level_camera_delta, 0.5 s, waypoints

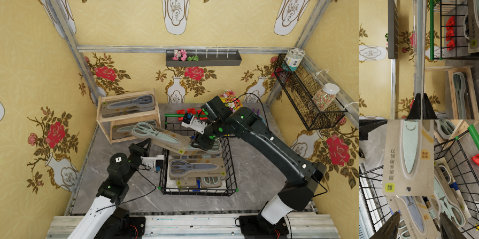R 66 599 389, -49 84 22, 41 0 91, 53. L -133 641 407, 43 9 90, -2 100 -9, 3. Camera 884, 0 77 64, 100 0 0

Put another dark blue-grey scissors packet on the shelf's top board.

R551560480501463502509 L361533509497449494497
